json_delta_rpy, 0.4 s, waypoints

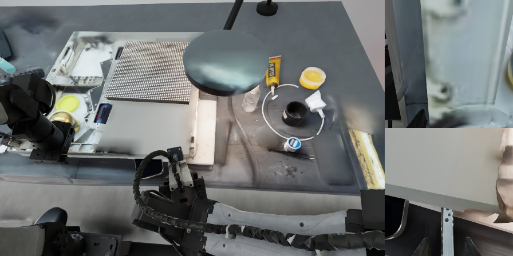R 195 76 27, 73 20 -65, 26 -97 -1, 36. L 230 395 41, 0 15 -99, 100 4 1, 46. Camera 50 9 549, 47 8 -88, 7 -100 -5

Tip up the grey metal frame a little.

{"right": {"position": {"x": 1.0, "y": 0.0, "z": -3.2}, "rotation": {"roll": -0.1, "pitch": 0.7, "yaw": 0.7}, "grip": 0.39}, "left": {"position": {"x": 3.9, "y": 0.4, "z": 2.4}, "rotation": {"roll": -0.7, "pitch": -0.2, "yaw": -0.3}}}
